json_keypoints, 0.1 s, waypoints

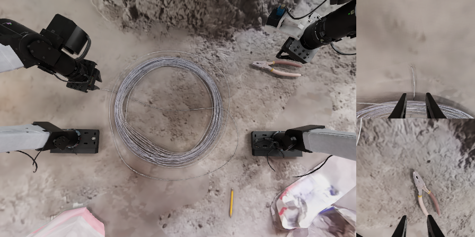R 283 -340 153, 19 2 -98, 83 -54 15, 29. L 208 293 63, -2 1 -100, 96 -26 -2, 27. Camera 40 -25 559, 8 2 -100, 1 -100 -2
{"right": {"points": [260.5, -342.6, 270.5, 262.9, -326.7, 149.1, 303.4, -353.0, 156.3]}, "left": {"points": [210.4, 292.3, 182.8, 230.7, 286.8, 62.4, 185.2, 299.3, 63.4]}}

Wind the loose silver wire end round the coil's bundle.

{"right": {"points": [262.2, -353.2, 268.5, 263.9, -336.5, 147.1, 305.4, -362.7, 154.2]}, "left": {"points": [211.5, 292.7, 183.3, 232.3, 286.1, 63.1, 188.1, 298.7, 63.6]}}
